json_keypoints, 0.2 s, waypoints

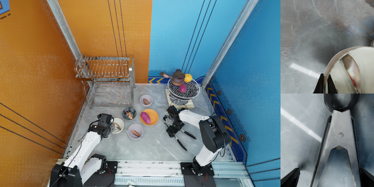R 240 -202 14, -9 -6 -99, 68 -73 -2, 94. L 231 287 77, 44 7 -90, 49 -85 18, 6. Camera -115 45 912, 63 2 -77, 2 -100 -1
{"right": {"points": [250.4, -195.1, 133.6, 201.0, -160.7, 15.2, 278.5, -244.1, 13.4]}, "left": {"points": [178.3, 279.4, 184.7, 237.1, 276.1, 79.3, 224.1, 298.5, 74.7]}}

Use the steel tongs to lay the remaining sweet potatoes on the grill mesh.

{"right": {"points": [248.7, -195.5, 133.1, 196.9, -163.9, 14.7, 274.9, -248.2, 13.8]}, "left": {"points": [178.3, 279.4, 184.6, 235.5, 278.8, 78.7, 225.6, 295.8, 75.1]}}
